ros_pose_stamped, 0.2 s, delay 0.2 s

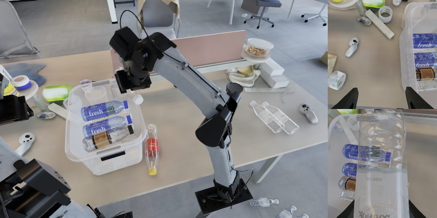R 370 47 320, 49 28 -83, 26 -95 -17, 58. L 305 387 339, 54 3 -84, 6 -100 1, 70. Camera -115 45 719, 65 -18 -74, -26 -97 0
right_pose: {position: {x: 0.3697, y: 0.0472, z: 0.3201}, orientation: {x: -0.951, y: -0.102, z: -0.268, w: 0.117}}
right_gripper: {position: 0.0579}
left_pose: {position: {x: 0.3049, y: 0.3871, z: 0.3391}, orientation: {x: -0.959, y: -0.032, z: -0.283, w: 0.006}}
left_gripper: {position: 0.0700}

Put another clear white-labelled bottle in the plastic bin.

right_pose: {position: {x: 0.3031, y: 0.1332, z: 0.2546}, orientation: {x: -0.883, y: -0.376, z: -0.197, w: 0.197}}
right_gripper: {position: 0.0509}
left_pose: {position: {x: 0.3049, y: 0.3871, z: 0.3394}, orientation: {x: -0.959, y: -0.031, z: -0.283, w: 0.006}}
